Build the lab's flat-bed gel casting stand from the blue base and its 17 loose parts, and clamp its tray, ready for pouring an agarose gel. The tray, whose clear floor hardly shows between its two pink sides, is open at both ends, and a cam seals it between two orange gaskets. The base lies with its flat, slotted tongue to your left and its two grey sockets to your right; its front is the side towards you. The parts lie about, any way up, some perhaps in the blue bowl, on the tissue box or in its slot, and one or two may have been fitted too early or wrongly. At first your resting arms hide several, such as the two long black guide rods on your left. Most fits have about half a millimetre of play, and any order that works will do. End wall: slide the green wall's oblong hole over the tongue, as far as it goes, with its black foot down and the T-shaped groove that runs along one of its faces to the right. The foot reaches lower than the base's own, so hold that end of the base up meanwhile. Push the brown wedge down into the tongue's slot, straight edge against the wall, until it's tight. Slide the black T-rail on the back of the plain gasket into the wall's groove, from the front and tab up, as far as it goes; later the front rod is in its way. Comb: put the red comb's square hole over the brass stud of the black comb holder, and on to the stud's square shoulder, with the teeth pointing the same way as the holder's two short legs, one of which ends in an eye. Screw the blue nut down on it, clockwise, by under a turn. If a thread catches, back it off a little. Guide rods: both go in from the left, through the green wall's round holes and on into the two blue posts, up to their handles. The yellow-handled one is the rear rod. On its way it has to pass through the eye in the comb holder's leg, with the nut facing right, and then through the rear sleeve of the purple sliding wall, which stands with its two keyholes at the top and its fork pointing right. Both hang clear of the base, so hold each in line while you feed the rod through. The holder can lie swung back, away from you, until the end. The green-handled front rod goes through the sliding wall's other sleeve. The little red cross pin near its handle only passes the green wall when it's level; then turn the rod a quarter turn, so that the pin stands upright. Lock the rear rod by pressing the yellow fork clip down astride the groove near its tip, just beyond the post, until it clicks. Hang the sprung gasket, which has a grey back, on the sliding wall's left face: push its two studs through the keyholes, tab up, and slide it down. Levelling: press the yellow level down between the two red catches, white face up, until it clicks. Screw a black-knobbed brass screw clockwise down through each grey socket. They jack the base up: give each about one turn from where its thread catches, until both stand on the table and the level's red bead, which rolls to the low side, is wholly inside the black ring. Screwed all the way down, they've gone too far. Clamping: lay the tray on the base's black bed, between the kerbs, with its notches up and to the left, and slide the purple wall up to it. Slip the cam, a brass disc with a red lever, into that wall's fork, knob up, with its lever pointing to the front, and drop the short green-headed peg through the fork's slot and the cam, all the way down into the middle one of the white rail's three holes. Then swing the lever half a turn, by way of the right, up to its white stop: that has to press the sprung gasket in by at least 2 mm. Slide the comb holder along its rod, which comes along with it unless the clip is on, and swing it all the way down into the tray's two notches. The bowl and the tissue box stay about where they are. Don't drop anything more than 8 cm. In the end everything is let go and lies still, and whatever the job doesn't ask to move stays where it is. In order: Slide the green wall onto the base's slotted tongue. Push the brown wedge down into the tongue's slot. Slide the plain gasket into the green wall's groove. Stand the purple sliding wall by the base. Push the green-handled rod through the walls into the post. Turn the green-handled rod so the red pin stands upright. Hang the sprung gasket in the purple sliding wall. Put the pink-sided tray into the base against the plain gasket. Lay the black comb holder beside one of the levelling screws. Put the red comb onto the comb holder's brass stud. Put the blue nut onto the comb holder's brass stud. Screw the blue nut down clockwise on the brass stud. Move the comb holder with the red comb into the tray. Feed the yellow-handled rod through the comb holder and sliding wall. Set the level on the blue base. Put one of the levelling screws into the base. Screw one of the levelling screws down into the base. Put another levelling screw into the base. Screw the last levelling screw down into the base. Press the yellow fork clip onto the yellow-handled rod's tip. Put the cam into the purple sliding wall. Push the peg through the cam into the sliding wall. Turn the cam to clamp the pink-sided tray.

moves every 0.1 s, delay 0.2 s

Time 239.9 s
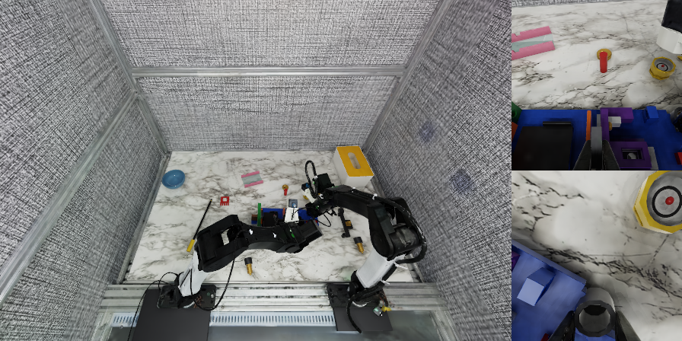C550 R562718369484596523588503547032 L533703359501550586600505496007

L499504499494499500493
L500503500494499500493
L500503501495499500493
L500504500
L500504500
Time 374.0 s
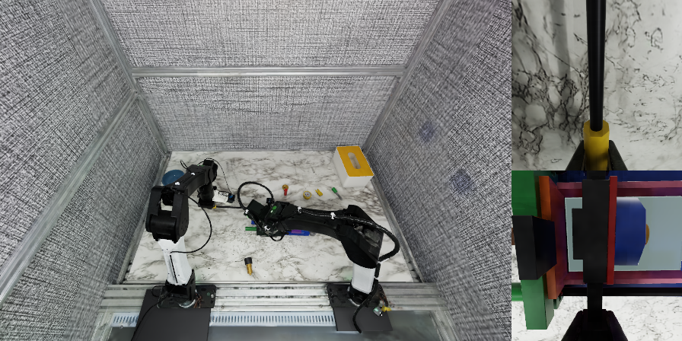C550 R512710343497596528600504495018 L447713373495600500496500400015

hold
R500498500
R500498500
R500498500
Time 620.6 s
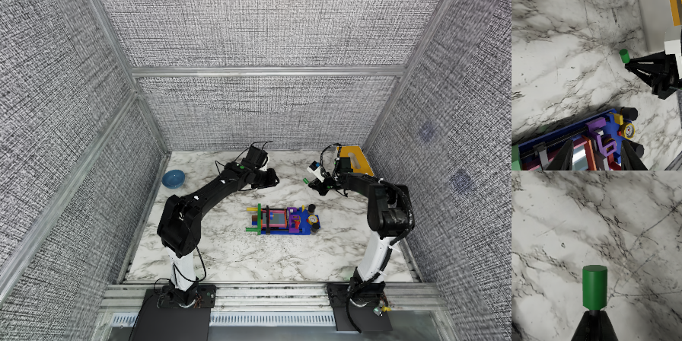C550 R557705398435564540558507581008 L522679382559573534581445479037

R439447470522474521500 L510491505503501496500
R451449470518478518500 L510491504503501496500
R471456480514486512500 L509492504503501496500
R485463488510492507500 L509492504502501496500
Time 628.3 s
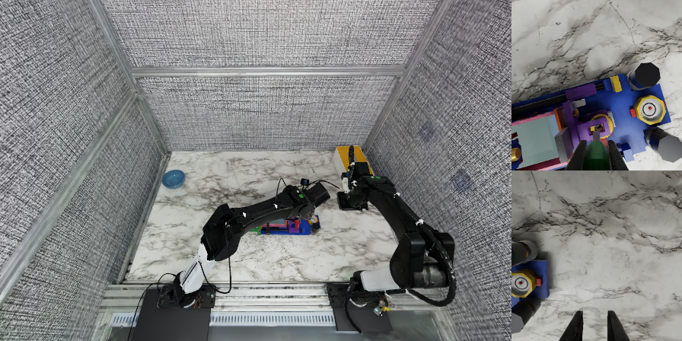C550 R590692361501597525600499500020 L543694358514588545596500471016

L500498500
L500498500
L500498499
L500498500
L500498500
L500498500
L501500501
L503502502
L503502502
L503501502
L503501502
L503502502
L503502501
L503501501
L503502501
L503501501
L503502501
L503502501
L502503500
L501503500
hold
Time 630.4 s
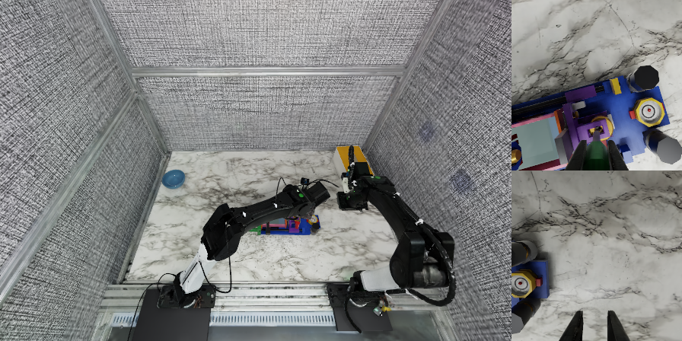C550 R590692361501597525600499500020 L543694359514588545596500471016

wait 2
L502502499
L503504498
L503505499
L502507499
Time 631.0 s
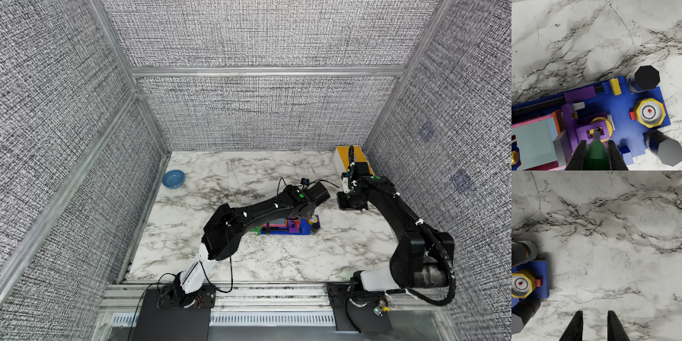C550 R590692361501597525600499500020 L544694359514588545596500471016

L501507499
L501508498
L500510497
L498512497
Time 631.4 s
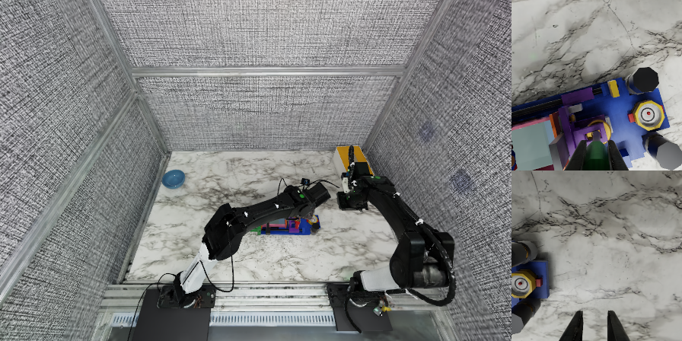C550 R590692361501597525600499500020 L544695359515588546596499471016

L496514497
L494516497
L493518497498500502500
L491519496497500503500
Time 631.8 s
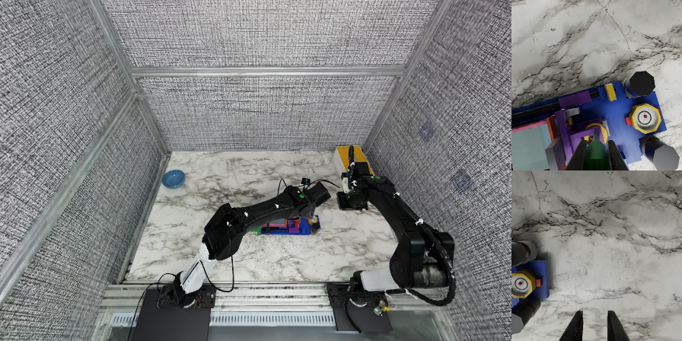C550 R590692361501597525600499500020 L545695360516587547596498471016

L491519496496500504500
L491519496496500504500
L491519496496500504500
L491519496496500504500
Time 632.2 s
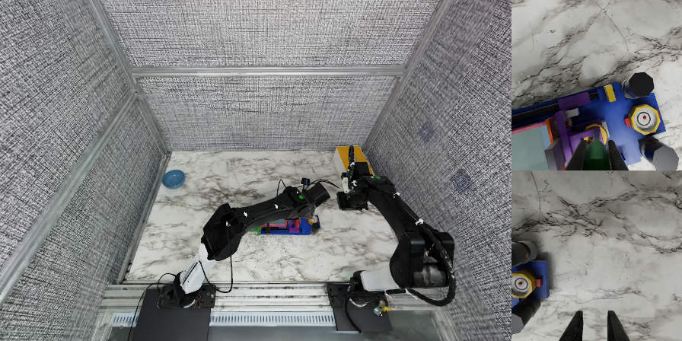C550 R590692361501597525600499500020 L545695360517586548596497471016

L491519496496500504500
L491519495496500504500
L491519495496500504500
L491519495496500505500
L491519495496500505500
L491519496496500505500
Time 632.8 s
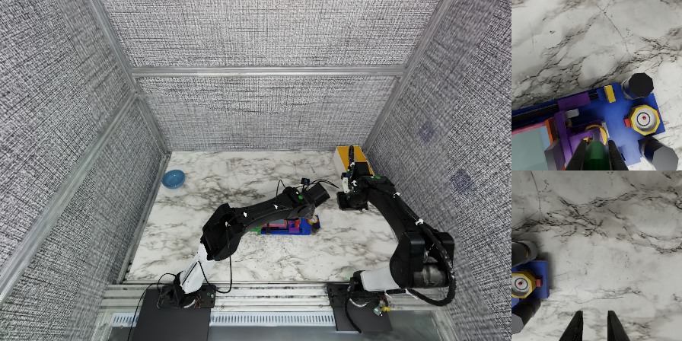C550 R590692361501597525600499500020 L545695360518586548596497471016

L491519495496500505500
L491519495496500505500
L491519495496500505500
L491519495496500505500
L491519495496500505500
L500500500500500500500
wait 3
L498500499498500502500
L496499498497500504500
L496497498496500505500
L495495498496500505500
L496494497497500504500
L498492498498500503500
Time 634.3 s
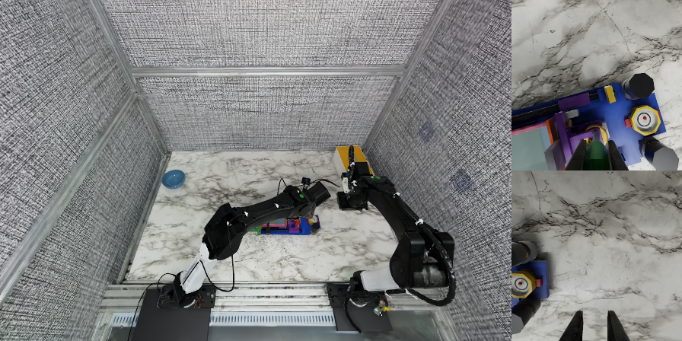C550 R590692361501597525600499500021 L545695360515587546596499471016

L499493497499500501500
L500495496
L498498494500501500500
L497499492
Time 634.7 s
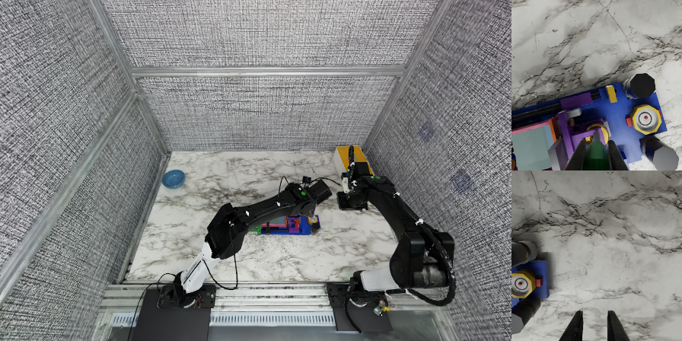C550 R590692361501597525600499500021 L545694361514588545596500471016

L496499491
L496497492
L495497493
L495497493
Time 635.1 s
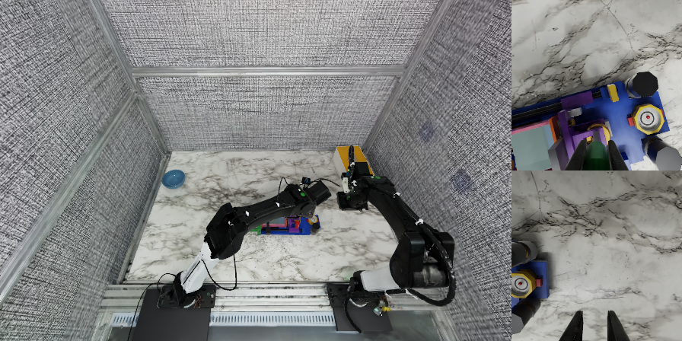C550 R590692361501597525600499500021 L545695360514588546596499471016

L496497494
L496497494
L495497494
L496497494
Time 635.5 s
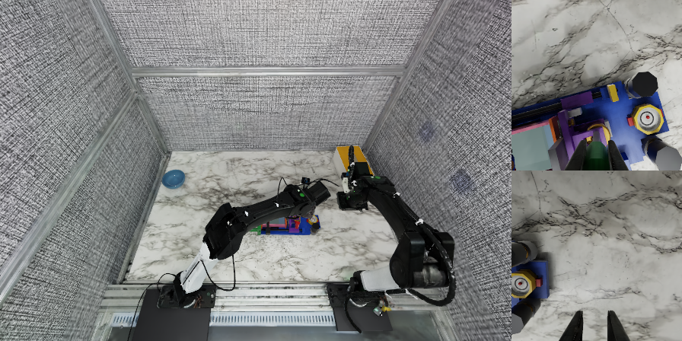C550 R590692361501597525600499500021 L545695360515588546596499471016

L496497494
L496497494
L496497495
L498497496
L499497497
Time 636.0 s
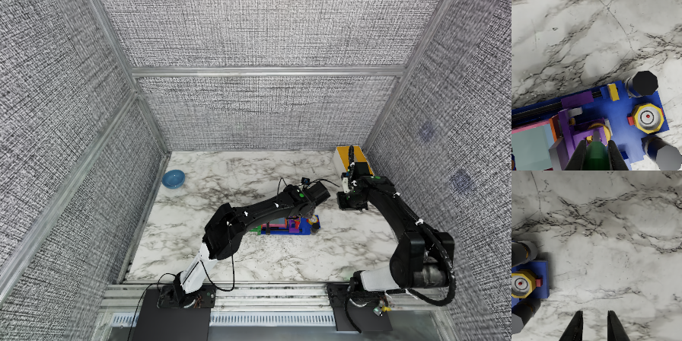C550 R590692361501597525600499500021 L544695359514588545596500471017

L501496499
L503494501
L503494501
L503494501
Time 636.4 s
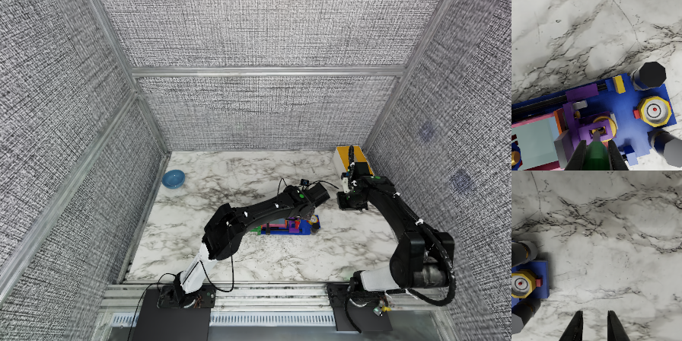C550 R590692361501597525600499500021 L543696358513589544596501470017

L503494501
L503495502
L503496502
L502497502
L502497502
L503499503
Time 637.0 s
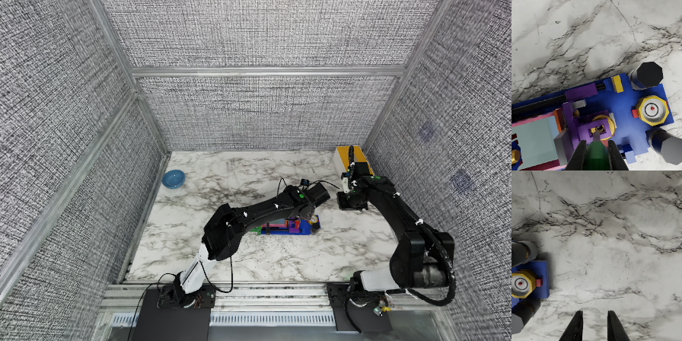C550 R590692361501597525600499500021 L543695358513588545595501470017

L504500503
L505501503
L505502503500500498500
L504503503
L504505502
L503506502
L501508502
L500508501
L499508501
